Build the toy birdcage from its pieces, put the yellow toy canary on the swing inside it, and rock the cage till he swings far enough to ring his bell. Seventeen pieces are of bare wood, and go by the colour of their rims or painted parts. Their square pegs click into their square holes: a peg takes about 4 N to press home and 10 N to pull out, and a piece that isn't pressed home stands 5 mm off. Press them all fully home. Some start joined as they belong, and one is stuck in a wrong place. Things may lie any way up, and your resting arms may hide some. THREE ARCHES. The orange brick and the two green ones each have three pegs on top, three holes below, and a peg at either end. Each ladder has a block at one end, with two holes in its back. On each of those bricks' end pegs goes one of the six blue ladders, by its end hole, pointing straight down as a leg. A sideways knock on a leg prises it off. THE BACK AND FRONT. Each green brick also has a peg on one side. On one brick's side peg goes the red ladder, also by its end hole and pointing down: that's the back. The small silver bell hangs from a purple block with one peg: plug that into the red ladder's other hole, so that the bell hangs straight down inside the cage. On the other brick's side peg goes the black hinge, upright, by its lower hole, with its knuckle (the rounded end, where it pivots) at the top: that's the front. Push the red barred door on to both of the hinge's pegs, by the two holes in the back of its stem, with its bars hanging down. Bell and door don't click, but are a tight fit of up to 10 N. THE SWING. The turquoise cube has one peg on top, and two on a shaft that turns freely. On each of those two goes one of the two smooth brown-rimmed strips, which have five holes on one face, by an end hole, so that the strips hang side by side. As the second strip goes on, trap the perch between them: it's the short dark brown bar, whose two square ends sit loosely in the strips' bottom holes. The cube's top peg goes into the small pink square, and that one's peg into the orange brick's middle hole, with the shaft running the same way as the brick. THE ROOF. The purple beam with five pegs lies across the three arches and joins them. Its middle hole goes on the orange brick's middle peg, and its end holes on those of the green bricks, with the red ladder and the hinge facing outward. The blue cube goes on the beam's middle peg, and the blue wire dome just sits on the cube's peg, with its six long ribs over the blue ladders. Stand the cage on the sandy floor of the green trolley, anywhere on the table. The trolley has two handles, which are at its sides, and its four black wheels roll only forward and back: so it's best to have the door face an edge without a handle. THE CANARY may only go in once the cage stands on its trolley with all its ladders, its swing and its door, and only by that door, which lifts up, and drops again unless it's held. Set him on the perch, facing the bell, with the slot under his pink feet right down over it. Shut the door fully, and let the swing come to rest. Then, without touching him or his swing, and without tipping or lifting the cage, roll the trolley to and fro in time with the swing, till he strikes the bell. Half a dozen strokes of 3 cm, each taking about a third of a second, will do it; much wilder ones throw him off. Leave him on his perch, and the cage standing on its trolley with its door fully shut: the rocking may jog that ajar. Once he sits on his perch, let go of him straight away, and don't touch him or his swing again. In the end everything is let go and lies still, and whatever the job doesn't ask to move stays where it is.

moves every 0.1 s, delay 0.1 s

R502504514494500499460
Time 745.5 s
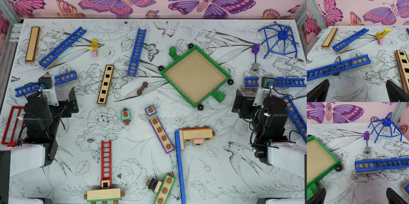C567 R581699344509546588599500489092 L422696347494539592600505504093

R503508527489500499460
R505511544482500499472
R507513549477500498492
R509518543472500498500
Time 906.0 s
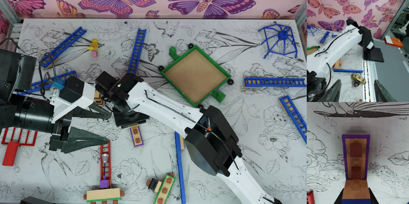C567 R483712323500600502597500525031 L478624290592538492501478402054

R500503500
R500502499
R500502500
R500502500
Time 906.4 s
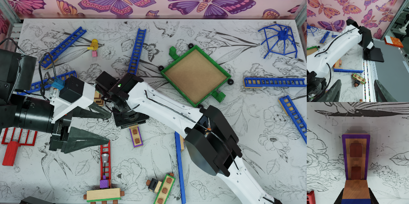C567 R482712323499600501597500525031 L478624289592538492501478402054

hold
R501502500
hold
R500501500500500500525
R500501500500500500525
R500502500500500500522
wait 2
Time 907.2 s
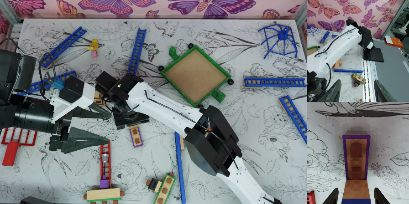C567 R482712323499600501597501525054 L478624289592538492501478402054

hold
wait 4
R500492500 L497489490506500499500
R500485499 L495478479511500497500
R500474499 L491465464519500495500
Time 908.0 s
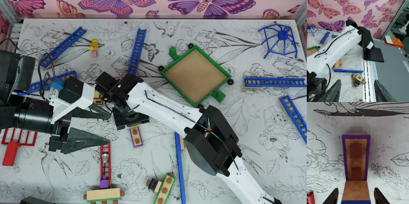C567 R482713322500600501597500525054 L478623288593537493500480402054

R498464499 L488459455524500494500
R498459486499494499500 L488464456523500494500
R501459471497488497500 L490471461520500495500
R508466449494478494500 L495486480511500497500
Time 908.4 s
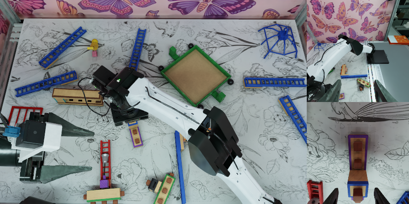C567 R482705323499600501597500526054 L473610273595530503500507400054

R508467433493470493500 L499496495504500499500
R512465426493464494500 L501503507
R516463427493463495500 L502504509
R523467431492463495500 L502504508
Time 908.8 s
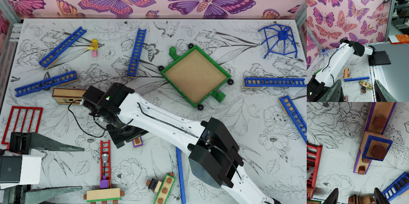C567 R484701303509599494586495551054 L472606267596527505500516401054

R528470434491463495500 L502504508
R532474437491463495500 L501504508
R535476439490463495500 L501504506
R530489454492471497500 L501503504
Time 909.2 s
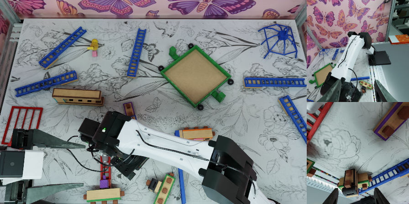C567 R491697283520597490563495578054 L472607269596528504500514401054

R524501469494480499500 L500502501
R514502485497488501500
R503497494499493504500
R496489499500496506500
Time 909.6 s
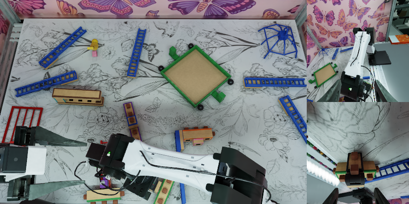C567 R499699273529595488547497588054 L472607270596528504500514401054

R496487499500496506500
R498486498500497505500
R499486498500497504500
R500488498500498503500
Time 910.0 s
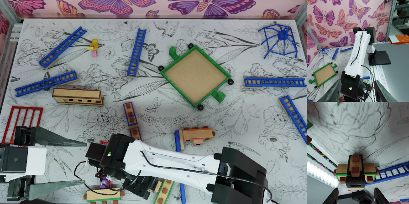C567 R498699273526596488545498589054 L472607270596528504500514401054

R501493498
R501497497
R502499498
R502499498
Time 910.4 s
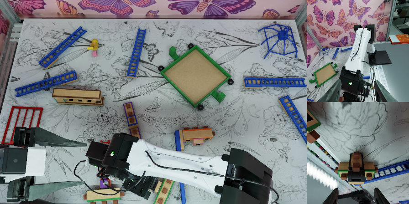C567 R498697273524597489544499590054 L472607269596528505501514401054

hold
hold
hold
hold
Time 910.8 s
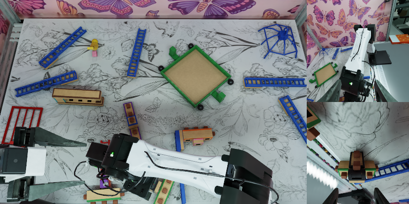C567 R499696272525596489544499590054 L472607269596528505501514401054

hold
R501509499
R503516499
R504521498
R502520499
R498517500501500503500
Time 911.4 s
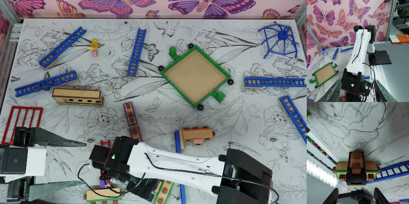C567 R501700271527595488544499590054 L472607269596528505501514401054

R497512500501500504500
R497511500501500503500
R497510500501500503500
R498510500501500503500
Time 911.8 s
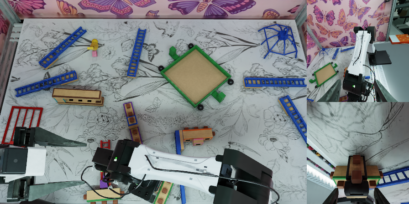C567 R501704271526596488543499590054 L472607269596528505501514401054

R499511500
R499510500
R497506501
R497504501
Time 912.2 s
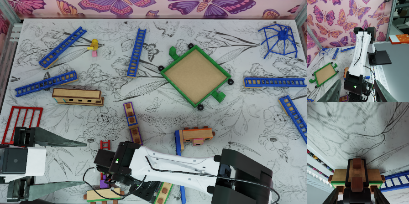C567 R502706271526596488543499590054 L472607269596528505501514401054

R498503501
R498503501
R499503500
R499502501
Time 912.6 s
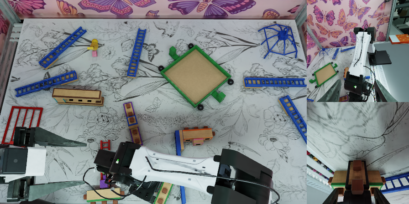C567 R501707271525596489543499590054 L472607269596528505501514401054

hold
hold
hold
hold
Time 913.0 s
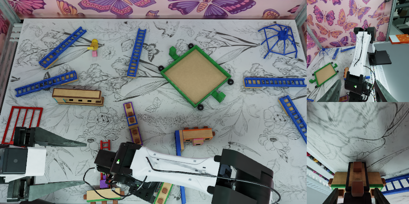C567 R501707271524596489543500590054 L472607269596528505501514401054

hold
hold
R501500500500501500460
R501500500500500500460
R500500500500500500464
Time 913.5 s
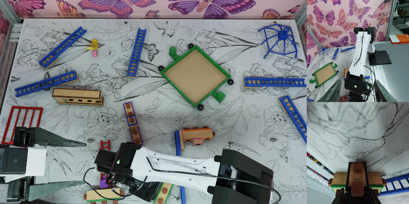C567 R501707271524596489543500590034 L472607269596528505501514401054

R500500500500501499470
R500500500500501499470
R500500500500501500470
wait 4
L503504518488495501500
L507509537477491501500
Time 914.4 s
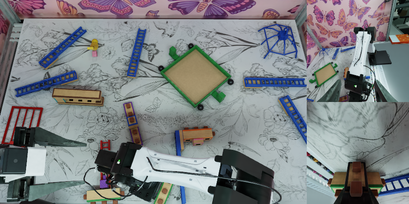C567 R501707271524596489543500590031 L472607270596528505501514401054

L510514555466486501500
L512518566460483500500
R500496500 L511521570457481500500
R500493500 L510521569457479499500
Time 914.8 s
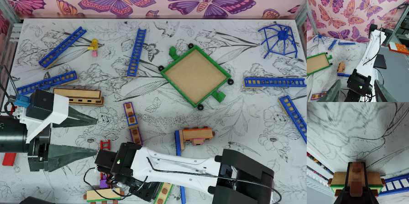C567 R501707271524596489544500590031 L475613284594532505512481403054

R500488500 L510523568456478498500
R500483500 L509526567456477498500
R500478501 L507528565457476497500
R500475501 L506531566457475497500
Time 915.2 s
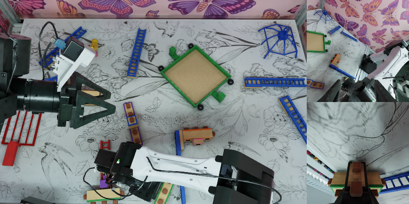C567 R501706271524596489544499590031 L480623305592538507530439427054

R499478504500501501490 L505536565456474497500
R498481507501502502490 L505538564457474497500
R495485516502506504490 L504542562457473497500
R493486524502509506490 L503545561457472497500
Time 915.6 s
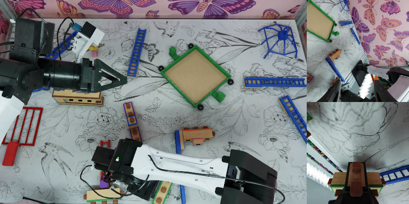C567 R500701272523597489544500590031 L482636323590542510543415470054

R488483540505515511490 L502548558457471496500
R483480552507518515490 L501550557458471496500
R481477562509521519490 L500553553458470496500
R480475569510522521490 L499555552458470495500
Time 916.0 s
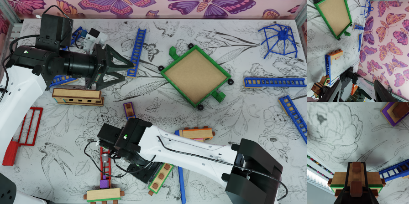C567 R499698284513599490558501581031 L484653338587548513544413521054

R484474571511522521490 L498558548459469495500
R486472572512522520490 L498559545459469495500
R491470572513521520490 L506550537469475496500
R493468573514521520490 L515540530479481497500
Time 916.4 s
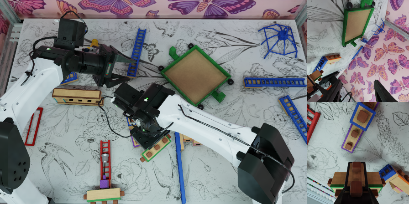C567 R498693305495600498576505564031 L484672350584552515531431566054

R499466573515521520490 L513523521489488498500
R501465574516522519490 L510510514495493499500
R504463574516522520490 L506503509498496499500
R506462576517523520490 L503502508499497500500
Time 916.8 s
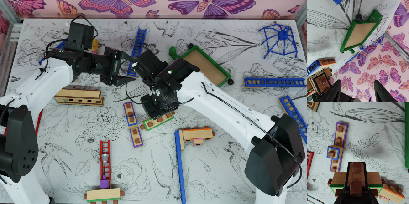C567 R502687326483598511589511545031 L486679355583554517522441578054

R507465570516522519490 L503503507
R506467564515521518490 L503503506
R502472556514520517490 L503502505
R500476553512519517490 L502500504
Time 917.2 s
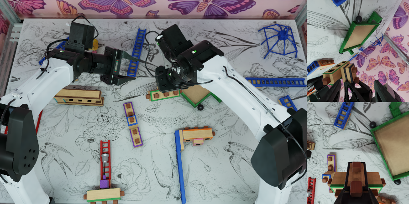C567 R509682344475594525595519523031 L486680355582554518521442579054

R493488546509519517490 L502498503
R488498542507520518490 L501497503
R486502533506515514490 L501498501
R487505524504509510490
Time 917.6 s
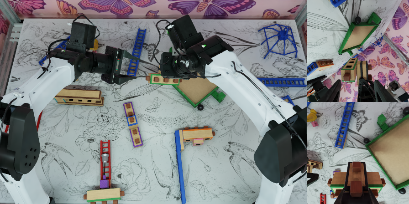C567 R510679354469588535595530506031 L487680356582554519520442579054

R490505517503504506490
R492503515504502504490
R494503514504501503490
R494503514504501502490
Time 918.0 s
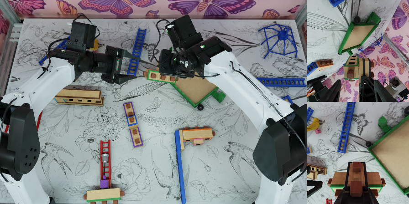C567 R509679356467587537594535502031 L487680356582554519520441578054

R495503511503501502490
R497501508503501501490
R498498506
R500497503
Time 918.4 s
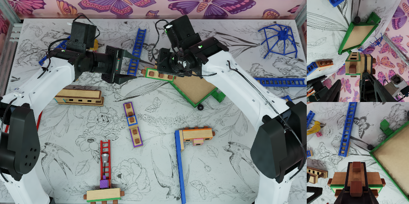C567 R507681358466586539593536502031 L487680356582554519520441578054

hold
hold
hold
hold
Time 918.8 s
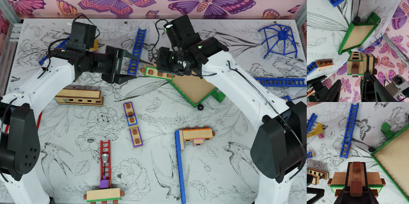C567 R507680359466585540593537502031 L487680356582554519520441578054

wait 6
L504506499500501499500
L508511499
L513514501
L516516501
L511512501
L508510503
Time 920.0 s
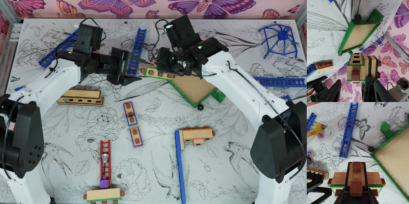C567 R507681359466585540593537502031 L492683356583553517522441578054

L506509504
L507510504
L506509503
L505507503
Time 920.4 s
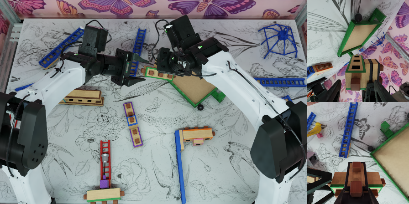C567 R507681359466585540593536502031 L494685357583553517522441578054

L505506504
L506506504
L507507504
L506505504
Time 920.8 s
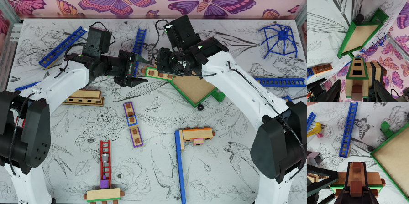C567 R507681359466585540593536502031 L496687357583554517522441578054

L503502504
L501500504
L500499504
L500499504
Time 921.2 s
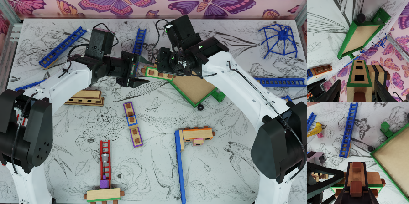C567 R507680359466585540593536502031 L497688357583554517522442578054

L499499504
L499499503
L500500502
hold
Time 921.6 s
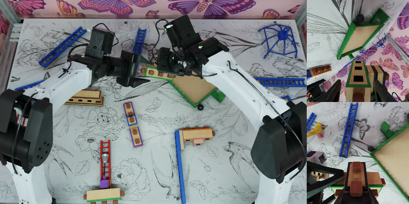C567 R507680359466585540593536502031 L497688358583553518521441578054

hold
hold
hold
L499500500500500500460
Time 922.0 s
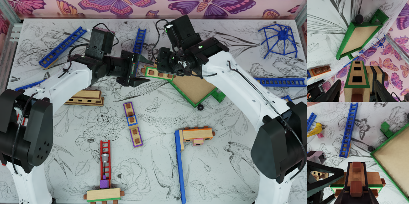C567 R507680359466585540593536502031 L497688358583553518520441578054

L499500500500500500460
L499500500500500500463
L499500500500500500470
L499500500500500500470
